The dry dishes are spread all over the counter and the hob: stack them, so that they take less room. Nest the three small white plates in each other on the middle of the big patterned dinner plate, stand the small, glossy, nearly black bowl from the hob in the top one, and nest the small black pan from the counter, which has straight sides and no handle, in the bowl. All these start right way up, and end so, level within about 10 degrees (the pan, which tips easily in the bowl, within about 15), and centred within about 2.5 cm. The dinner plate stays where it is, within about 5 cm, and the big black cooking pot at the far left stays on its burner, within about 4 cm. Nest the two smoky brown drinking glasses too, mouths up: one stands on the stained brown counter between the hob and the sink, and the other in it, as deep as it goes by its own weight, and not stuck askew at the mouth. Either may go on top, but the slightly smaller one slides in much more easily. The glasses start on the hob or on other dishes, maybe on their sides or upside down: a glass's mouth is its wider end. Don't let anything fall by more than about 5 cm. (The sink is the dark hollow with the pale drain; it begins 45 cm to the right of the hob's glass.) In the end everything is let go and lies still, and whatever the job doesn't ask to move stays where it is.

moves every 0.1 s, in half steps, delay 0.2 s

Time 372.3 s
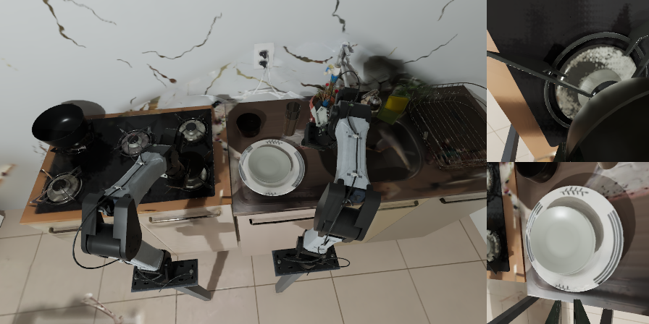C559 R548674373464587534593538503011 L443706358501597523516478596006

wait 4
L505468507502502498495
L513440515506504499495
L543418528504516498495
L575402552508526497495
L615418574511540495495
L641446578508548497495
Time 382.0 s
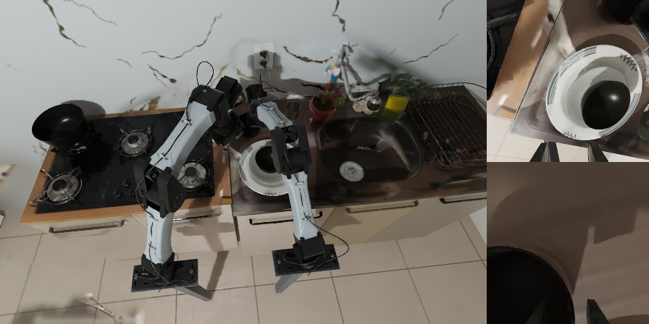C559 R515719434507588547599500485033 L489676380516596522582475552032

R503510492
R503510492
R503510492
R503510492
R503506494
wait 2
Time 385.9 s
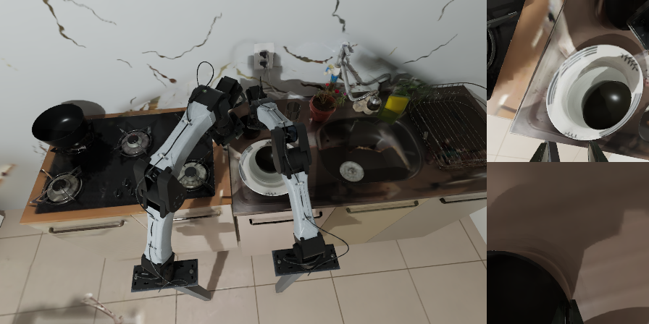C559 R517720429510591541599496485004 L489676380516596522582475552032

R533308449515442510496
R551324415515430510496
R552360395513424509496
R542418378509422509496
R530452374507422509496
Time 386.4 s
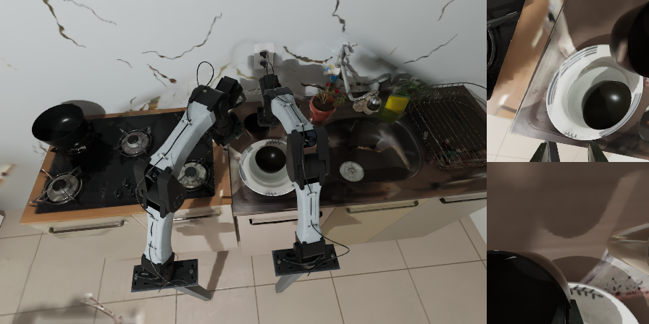C559 R528695412499591541599496513004 L489676380516596522582475552032

R514482395507430511496
R506494422511440511496
R491504465513458511496
R484506494513472511496
R481492512513484511496
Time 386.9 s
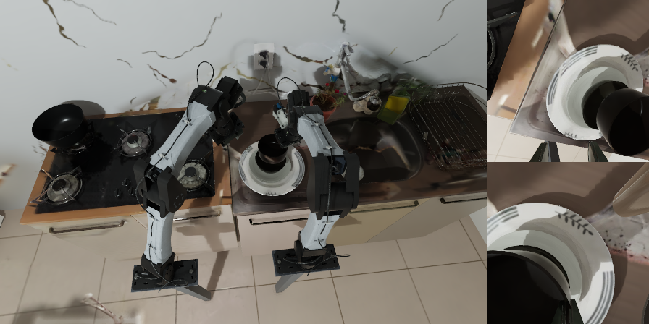C559 R535697389484592535589498546004 L489676380516596522582475552032

R485480513511490511496
R487474511509494511496
R487472513509494511496
R487472513509494511496
R487472513509494511496
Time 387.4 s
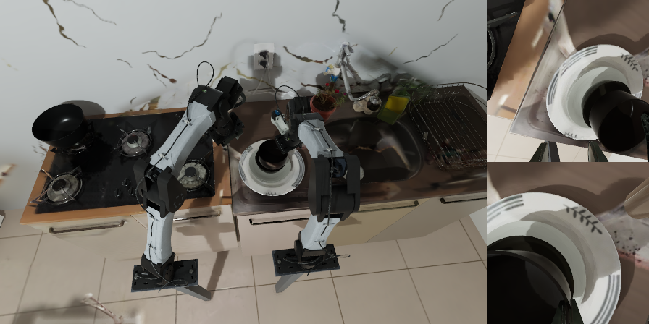C559 R535699389482592536586497551004 L489676380516596522582475552032

R491472511509496511496
R493474511507498507496
R495478510508500505496
R497484510
R499486508
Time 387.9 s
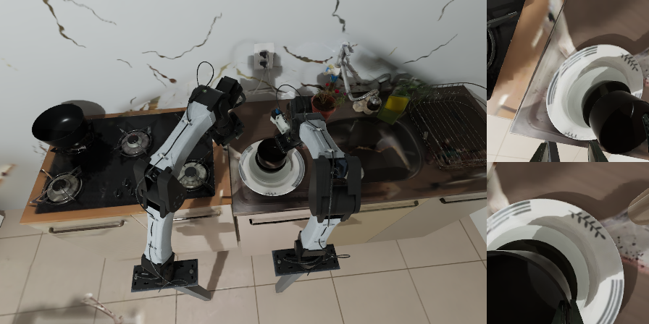C559 R533698390477590537585500553004 L489676380516596522582475552032

R501490506
R501492506
R502496504
hold
hold
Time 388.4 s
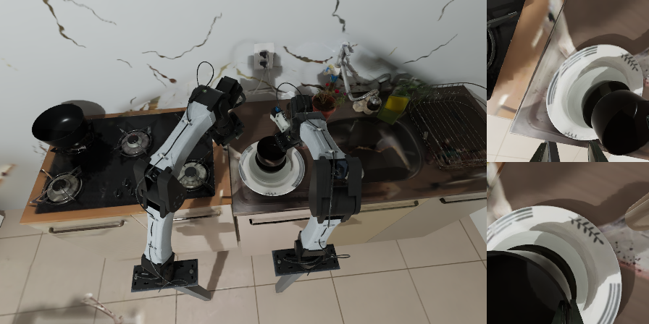C559 R533696391477589539585499553004 L489676380516596522582475552032

hold
R502514496498500500496
R503530492496500500496
R503540492
R502552484492500499496
R500562478488500499496
R500564478488500499496
R502560482490500499496
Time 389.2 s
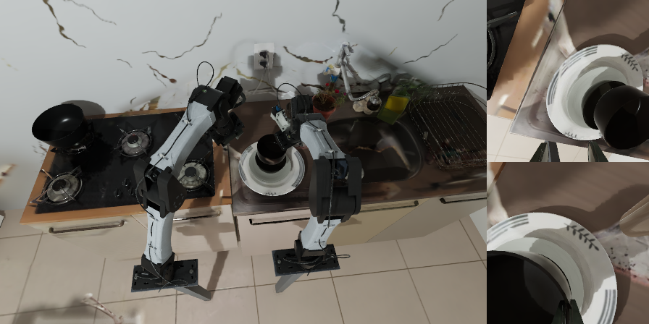C559 R533697393477587542585497552004 L489676380516596522582475552032

R502558484490500499496
R500554482488500499496
R500550480486500499496
R500550478486500499496
R502550478486500499496
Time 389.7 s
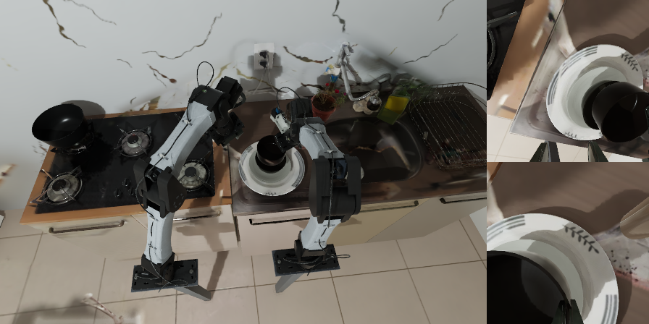C559 R533699394476586545585496552004 L489676380516596522582475552032

R500550478484500498496
R500548478484500498496
R502542482486500499496
R501532486490500499496
R501526488492500499496
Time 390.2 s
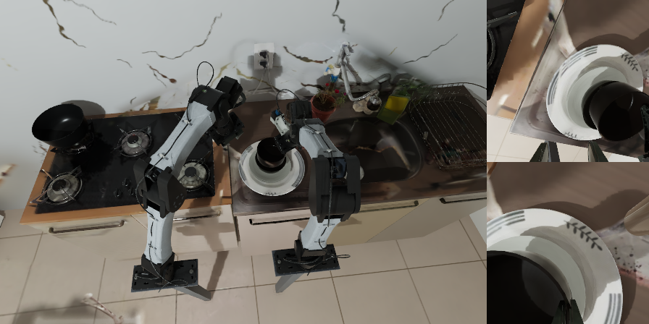C559 R533702393476587542585498552004 L489676380516596522582475552032

R501514494
R500506498
R500506498
R500506498
R500506498
R500506498
R500506498
R502506498
R502506498
R500506498
R500506498
R500506498
R502506498498500498526
R502506498498500498526
R502502498500500498518
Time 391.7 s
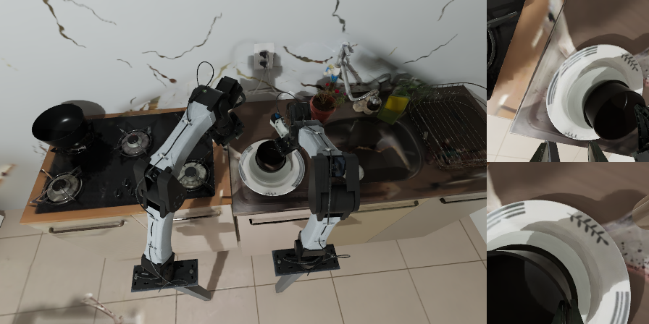C559 R533705391476589539585499553012 L489676380516596522582475552032

R502486504
R502482504
R502482504
R502482504
R499456510508500501500
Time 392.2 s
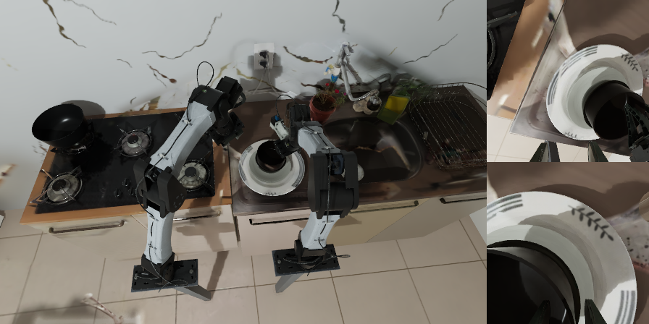C559 R533707390477590537585500552029 L489676380516596522582475552032

R499428514510500501500
R498400522512500501500
R497380534518500502500
R497368526514500501500
R499360514510500501500
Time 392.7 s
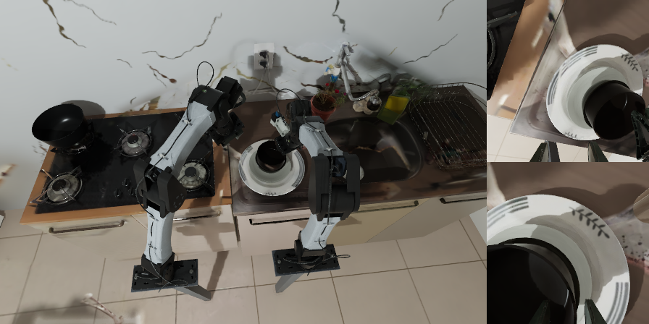C559 R533697391477590537585500552029 L489676380516596522582475552032

R499370508508500501500
R500384504508500501500
R500426504506500501500
R499458508508500501500
R499480508
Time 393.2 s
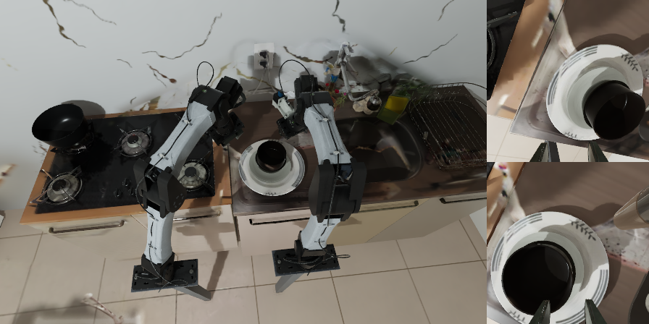C559 R533676390477590537585500552029 L489676380516596522582475552032

R499486506
R499484506
R499486506
R499486506
R500490504
R500492502
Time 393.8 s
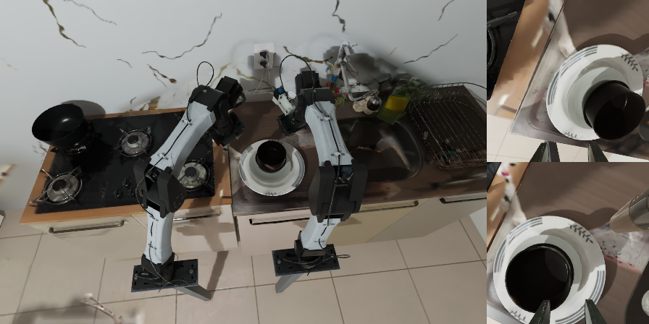C559 R533675391477589539585499552029 L489676380516596522582475552032

R500496500
hold
hold
hold
hold
